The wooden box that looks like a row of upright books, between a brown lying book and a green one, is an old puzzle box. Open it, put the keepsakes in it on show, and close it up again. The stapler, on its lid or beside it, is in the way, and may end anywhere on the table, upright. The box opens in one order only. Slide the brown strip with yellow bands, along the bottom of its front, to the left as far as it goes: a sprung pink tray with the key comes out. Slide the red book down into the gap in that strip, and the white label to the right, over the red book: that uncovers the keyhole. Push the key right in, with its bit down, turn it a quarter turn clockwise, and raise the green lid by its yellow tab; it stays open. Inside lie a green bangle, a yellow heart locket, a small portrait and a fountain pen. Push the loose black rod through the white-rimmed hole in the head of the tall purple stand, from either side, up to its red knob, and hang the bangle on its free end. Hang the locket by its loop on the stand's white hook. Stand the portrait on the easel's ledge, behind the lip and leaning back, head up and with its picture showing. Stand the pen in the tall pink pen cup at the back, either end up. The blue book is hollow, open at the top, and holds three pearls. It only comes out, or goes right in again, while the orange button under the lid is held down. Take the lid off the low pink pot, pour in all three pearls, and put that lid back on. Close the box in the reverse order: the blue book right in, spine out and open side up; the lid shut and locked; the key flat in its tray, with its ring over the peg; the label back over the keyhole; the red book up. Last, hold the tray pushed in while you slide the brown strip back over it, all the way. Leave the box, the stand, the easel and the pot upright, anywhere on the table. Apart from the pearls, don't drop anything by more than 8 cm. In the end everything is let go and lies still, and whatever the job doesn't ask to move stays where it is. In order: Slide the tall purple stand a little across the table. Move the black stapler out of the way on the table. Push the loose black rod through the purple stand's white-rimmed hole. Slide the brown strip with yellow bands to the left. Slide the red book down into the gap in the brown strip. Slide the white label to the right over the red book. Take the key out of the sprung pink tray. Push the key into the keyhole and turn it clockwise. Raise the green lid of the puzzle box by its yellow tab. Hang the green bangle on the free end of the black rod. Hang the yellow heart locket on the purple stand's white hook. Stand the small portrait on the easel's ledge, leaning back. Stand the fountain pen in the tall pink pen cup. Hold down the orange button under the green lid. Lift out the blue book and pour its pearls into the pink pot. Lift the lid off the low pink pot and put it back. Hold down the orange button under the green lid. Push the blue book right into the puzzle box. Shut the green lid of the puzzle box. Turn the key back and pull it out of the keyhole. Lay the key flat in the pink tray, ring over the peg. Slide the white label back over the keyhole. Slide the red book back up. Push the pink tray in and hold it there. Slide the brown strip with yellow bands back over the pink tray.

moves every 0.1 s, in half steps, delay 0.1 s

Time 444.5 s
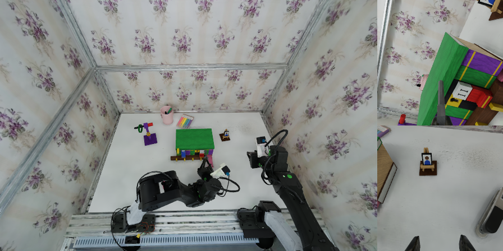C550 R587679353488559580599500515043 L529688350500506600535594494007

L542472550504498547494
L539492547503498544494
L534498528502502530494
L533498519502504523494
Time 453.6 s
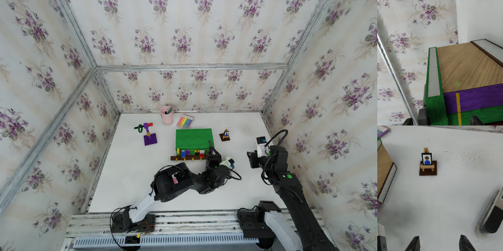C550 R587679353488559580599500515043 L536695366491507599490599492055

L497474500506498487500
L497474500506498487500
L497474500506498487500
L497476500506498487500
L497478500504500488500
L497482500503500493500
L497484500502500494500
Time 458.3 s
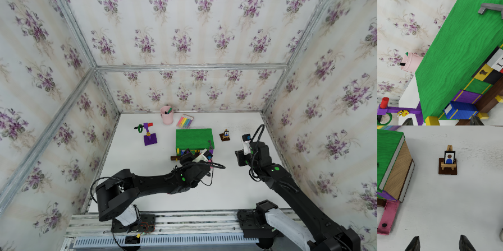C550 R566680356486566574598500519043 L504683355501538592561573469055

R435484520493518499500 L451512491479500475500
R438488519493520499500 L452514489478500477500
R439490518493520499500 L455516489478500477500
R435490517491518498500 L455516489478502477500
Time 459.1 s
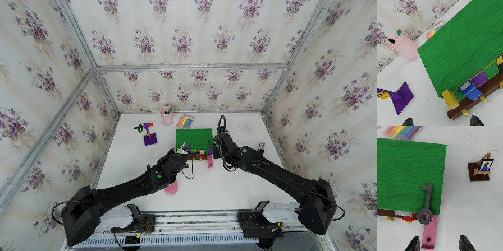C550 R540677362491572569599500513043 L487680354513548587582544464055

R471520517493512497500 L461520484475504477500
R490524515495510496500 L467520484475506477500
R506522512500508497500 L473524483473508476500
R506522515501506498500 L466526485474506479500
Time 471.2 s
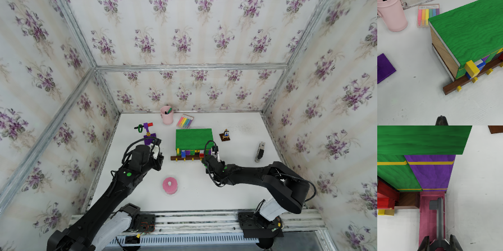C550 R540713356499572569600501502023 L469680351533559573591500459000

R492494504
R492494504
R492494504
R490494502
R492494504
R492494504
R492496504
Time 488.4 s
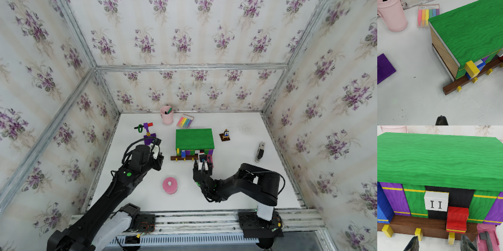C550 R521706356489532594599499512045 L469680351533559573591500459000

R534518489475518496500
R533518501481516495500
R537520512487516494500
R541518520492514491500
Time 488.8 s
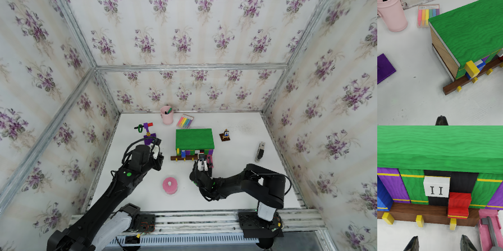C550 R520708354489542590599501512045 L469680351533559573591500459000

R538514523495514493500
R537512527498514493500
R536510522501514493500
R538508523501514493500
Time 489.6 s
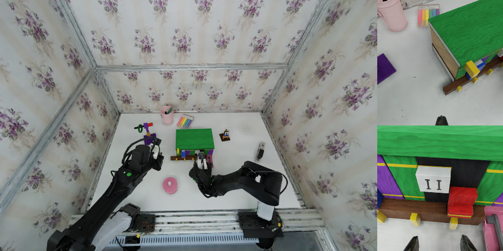C550 R520713357490546588599500511045 L469680351533559573591500459000

R533490519507514495500
R535490518507514495500
R535490518507514495500
R537492517508514493500
R537492517508514493500
R537492517508514493500
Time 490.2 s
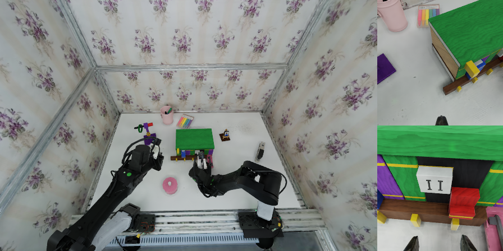C550 R520712357489546588599501512045 L469680351533559573591500459000

R539492516507516495500
R539494516505516494500
R536494513505514494500
R532494511505514494500
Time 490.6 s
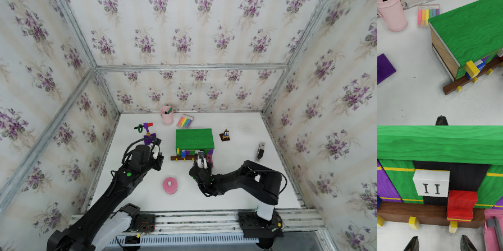C550 R520712358490546588599501511045 L469680351533559573591500459000

R532494511505512494500
R532494511505512494500
R532494511505512494500
R532494511505512494500
R531494510505512494500
R529494508505512494500
R526494506505510494500
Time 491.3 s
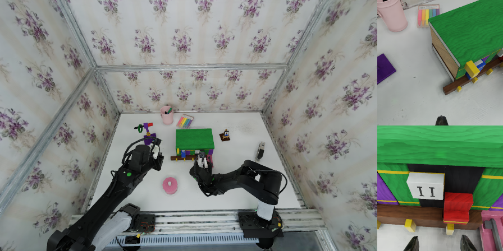C550 R521712359491546588600501510045 L469680351533559573591500459000

R525496504505510494500
R525496504505510494500
R525496504505510494500
R525496504505510494500
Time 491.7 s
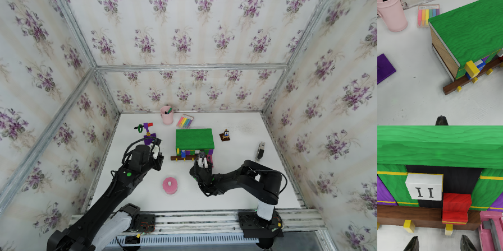C550 R522712359492545589600501509045 L469680351533559573591500459000

R523496503504508495500
R523496503504508495500
R523496503504508495500
R523496503504508495500
R523496503504508495500
R523496503504508495500
R520498504504508495500
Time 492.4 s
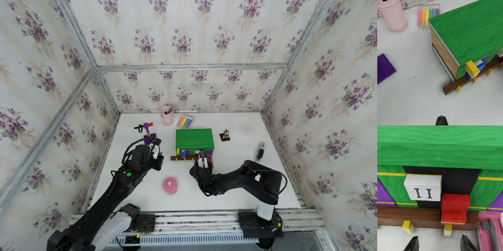C550 R522712359493545589600500508045 L469680351533559573591500459000

R517498501503506497500
R510498500
R508498499
R507498501
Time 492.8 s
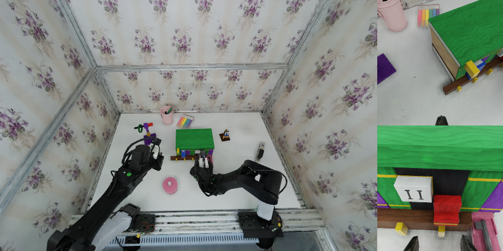C550 R524712359495544590600499506045 L469680351533559573591500459000

R507498501
R506498499
R506498499
R506498499
R505500504
R507500508
R506502512
R503504515
R499506517
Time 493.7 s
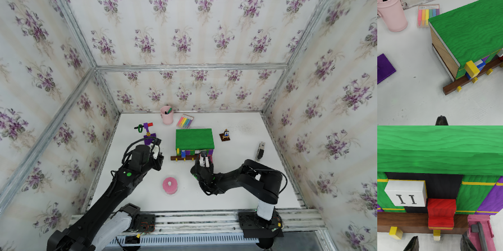C550 R525711361497543590600498504045 L469680351533559573591500459000

R496508517500500500500
R493508515
R489506514
R484500513
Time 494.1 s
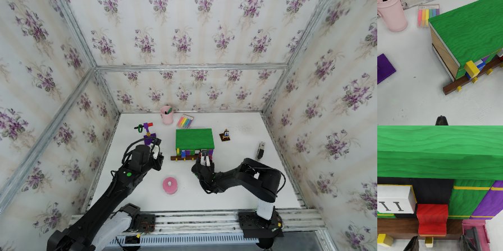C550 R527713363499544590600496503045 L469680351533559573591500459000

R484500510
R484500507
R485500506
R485502506
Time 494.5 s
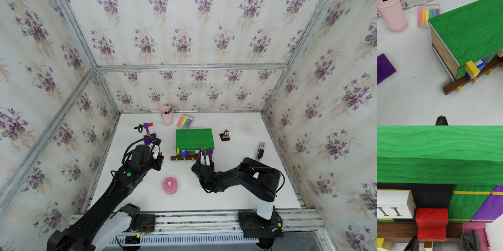C550 R527712363499543590600497503045 L469680351533559573591500459000

R485502506
R483502505
R483502505
R485502503
R483500505
R483500505
R483500505
R485502503
R485502503
R487502503
R490502502
R490502502
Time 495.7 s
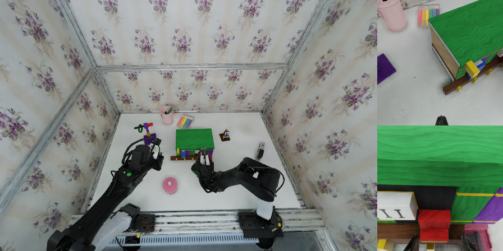C550 R526712364498543590600497503045 L469680351533559573591500459000

R490502502
R490502502
R490502502
R490500502
R493500502
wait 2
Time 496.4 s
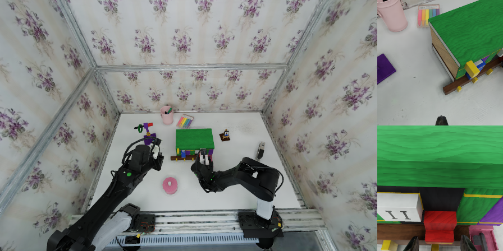C550 R525713364497544590600498504045 L469680351533559573591500459000

hold
hold
R500500500500500500460
R500500500500500500460
R500500500500500500475
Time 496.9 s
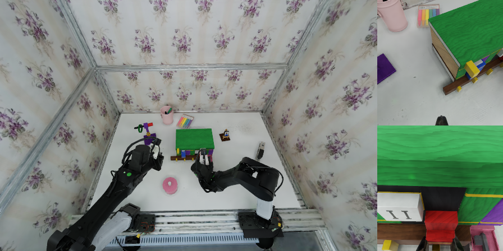C550 R525713364497544590600498504026 L469680351533559573591500459000

R500498500500500500475
R500498500500500500475
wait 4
R500496500
R500494500
R500486500
R500478500
R500470500
R500460500
R500456500
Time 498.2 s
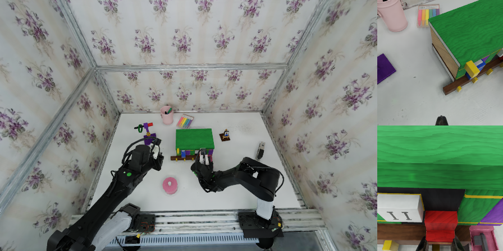C550 R525711364497544590600498504026 L469680351533559573591500459000

R500456500
R500462500
R500468500
R500474500
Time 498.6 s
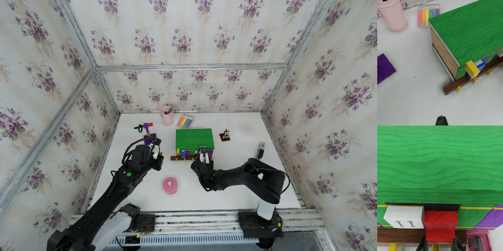C550 R525708364497544590600498504026 L469680351533559573591500459000

R500478500
R500480500
R500480500
R500480500
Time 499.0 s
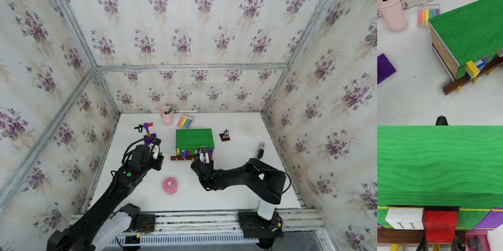C550 R525707364497544590600498504026 L469680351533559573591500459000

R500484500
R500490500
R500494500
R500494500
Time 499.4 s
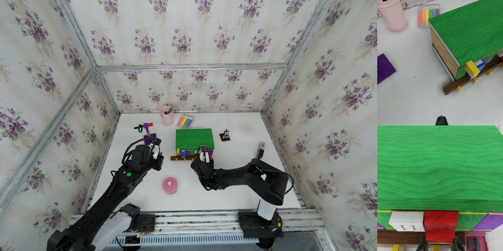C550 R525706364497544590600498504026 L469680351533559573591500459000

R500494500
R500494500
R500494500
R500494500
R500494500
R500494500
R500496500501500498514
R500496500501500498514
R500496500501500498513
hold
R503514500
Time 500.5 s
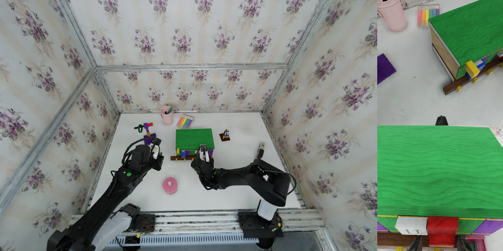C550 R524703364496543590600498505039 L469680351533559573591500459000

R504516498
R504514498
R504514498
R506514499
R504514501
R503514500
R503514500
R503514500
R503514500
R503514500
R503514500
R503514500
R503512500
R503508500
hold
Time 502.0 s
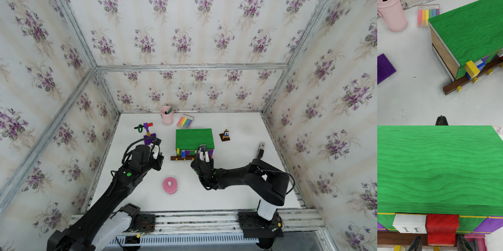C550 R525705364497544590600497505039 L469680351533559573591500459000

hold
hold
R503500490 L499510504500496497500
R502498481 L498520509497492495500
R507498457 L495546522493484487500
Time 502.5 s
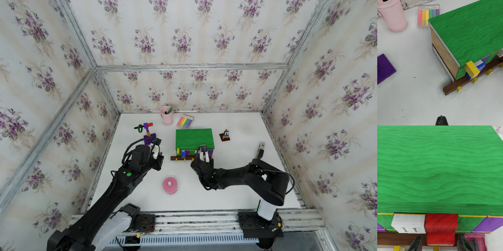C550 R525705364497544590600498504039 L469680352533559574591499460000

R511496432 L492572532491476480500
R515496440 L493558528493480484500
R534502445502510501500 L490546531497476482500
R551518446503518500500 L491532539502474478500
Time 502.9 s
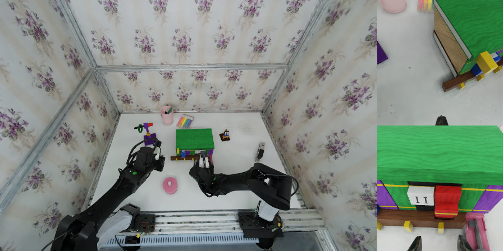C550 R525705354497543590600499504039 L469692355531562572594489469000

R568532434503522497500 L489546542499472476500
R551522449504516498500 L489538530499478482500
R549514462504516501500 L489538532501476480500
R547512471506518502500 L491544539500472477500
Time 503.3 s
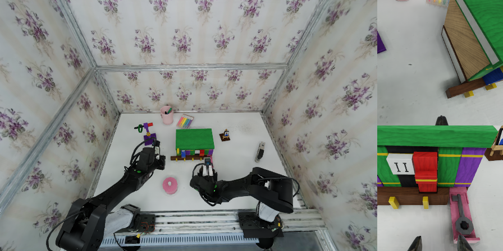C550 R530709347503543590600498498039 L468699358529562573596481478000

R544512471504516501500 L490550538498472477500
R545518467504514498500 L495552529498476483500
R549522468504514495500 L500536526504482485500
R549524468502514494500 L505530522506486489500
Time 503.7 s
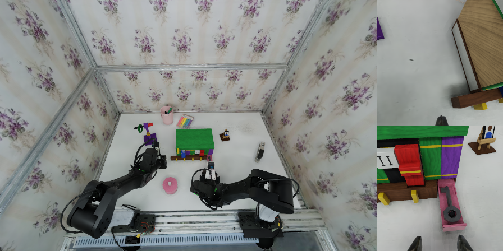C550 R534711343508541591600501491039 L468710363526563573596472490000

R543526486502512491500 L506528515506490492500
R536522503502508491500 L507520511507492495500
R528520513502506491500 L508516506505496497500
R523514516501504493500 L506514505504496498500
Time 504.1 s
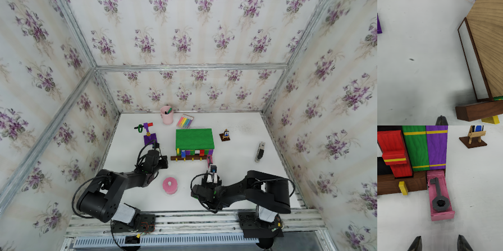C550 R537714342511540591599501487039 L469713364526561575595470492000

R516512515501502493500 L506516502
R514508511501500493500 L503514500
R514512508499498492500 L503518497
R512512510499498492500 L500518497
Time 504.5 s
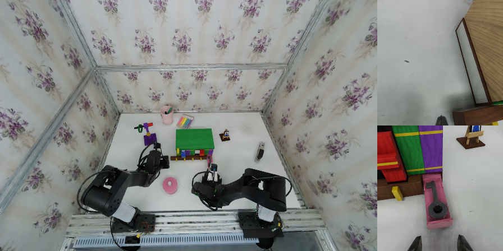C550 R537715345512539591599502486039 L470714365526560576595470492000

R514512508498498490500 L501520496
R512512504496498492500 L499516494
R511510499496498492500 L498512496
R511512496496498492500 L497510495
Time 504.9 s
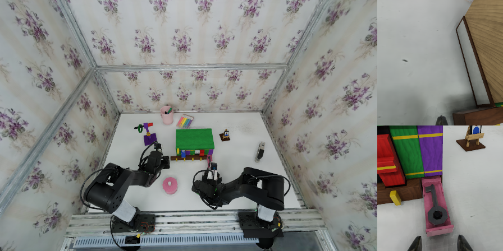C550 R538715346513539591599502486039 L471715365526560576595470492000

R511512496496498492500 L495512493
R512512494496498492500 L496512492
R512510494496498492500 L496512492
R512510494495498493500 L496512492
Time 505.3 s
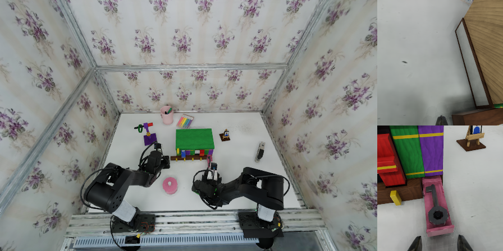C550 R537715346513539591599502486039 L471715366526560576595470492000

R512510494496498492500 L496512492
R512510494496498492500 L496512492
R512510494496498492500 L495512493
R512510494496498492500 L497508497
R512510494496498492500 L498504499
